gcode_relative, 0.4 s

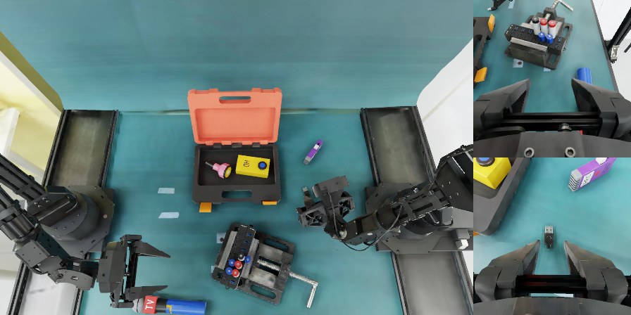R 64 -218 25, 68 20 -70, 31 -95 3, 33. L -149 177 128, 1 -85 -53, -100 0 -2, 60. Camera -202 -7 873, 42 1 -91, 0 -100 -2

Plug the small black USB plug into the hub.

T1 G91 G1 X9.5 Y3.1 Z-6.4 A0.0 B0.0 C0.0 S33.8
T2 G91 G1 X0.0 Y0.0 Z0.0 A0.0 B0.0 C0.0 S61.8
